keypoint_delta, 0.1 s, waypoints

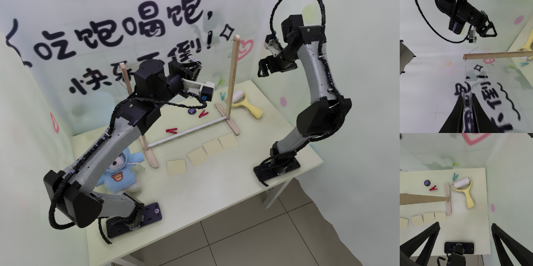R 281 576 716, -17 88 44, 94 0 35, 93. L -8 430 559, 63 1 77, -1 100 -1, 15. Camera 878, 0 81 58, 100 0 0

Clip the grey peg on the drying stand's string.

L500501500500498501500508502
